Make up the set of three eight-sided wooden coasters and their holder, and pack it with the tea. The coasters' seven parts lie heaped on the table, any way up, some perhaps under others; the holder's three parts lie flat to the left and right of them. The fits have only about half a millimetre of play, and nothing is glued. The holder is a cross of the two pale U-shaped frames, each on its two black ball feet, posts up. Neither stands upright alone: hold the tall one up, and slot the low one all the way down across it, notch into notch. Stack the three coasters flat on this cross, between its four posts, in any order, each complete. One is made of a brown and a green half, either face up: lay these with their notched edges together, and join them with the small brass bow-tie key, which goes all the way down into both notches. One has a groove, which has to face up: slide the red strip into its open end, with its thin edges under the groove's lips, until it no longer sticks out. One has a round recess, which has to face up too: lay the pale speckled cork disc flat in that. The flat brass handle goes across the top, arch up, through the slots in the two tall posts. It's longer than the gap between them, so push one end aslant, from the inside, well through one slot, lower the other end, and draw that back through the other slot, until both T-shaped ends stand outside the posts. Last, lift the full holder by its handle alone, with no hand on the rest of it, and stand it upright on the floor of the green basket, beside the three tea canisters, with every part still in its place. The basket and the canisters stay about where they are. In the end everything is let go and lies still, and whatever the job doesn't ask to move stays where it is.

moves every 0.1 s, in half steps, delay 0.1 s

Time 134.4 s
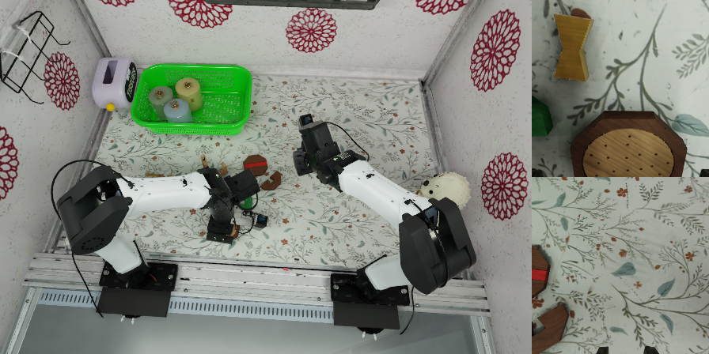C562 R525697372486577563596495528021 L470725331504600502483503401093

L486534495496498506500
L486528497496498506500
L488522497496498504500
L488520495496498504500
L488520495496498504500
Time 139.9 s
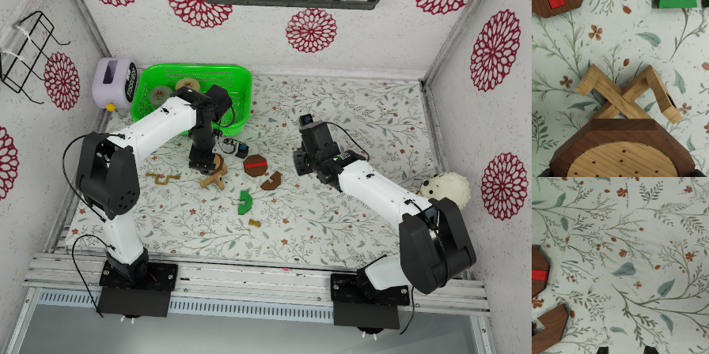C562 R525697372486577563596495528021 L457704372500600502488502401076

L502510502
L502508502
L502506502
hold
hold
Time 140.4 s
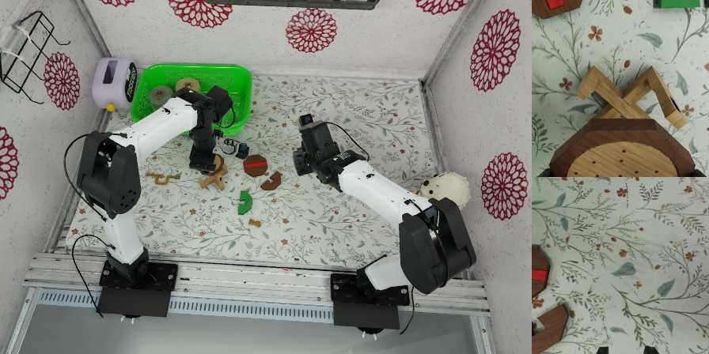C562 R525697372486576563596495528021 L457705372500600501487501401076

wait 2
L500506498500498500500
L498512498
L496518494498496502500
L494518494498496504500
L496524498496498506500
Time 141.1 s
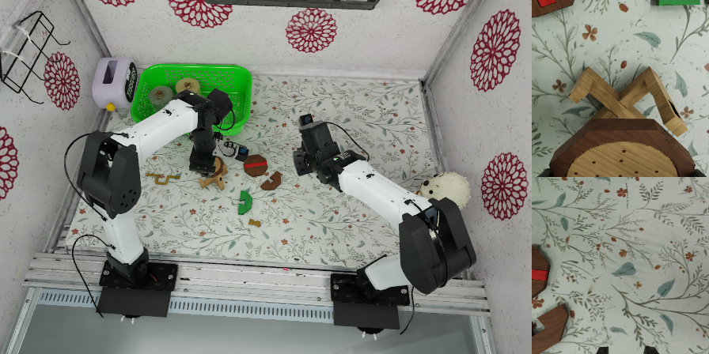C562 R525697372486576563596495528021 L456708371499600500487500401076

L498528502495498510500
L500522504497498508500
L500518504499498508500
L502508506
L504504506
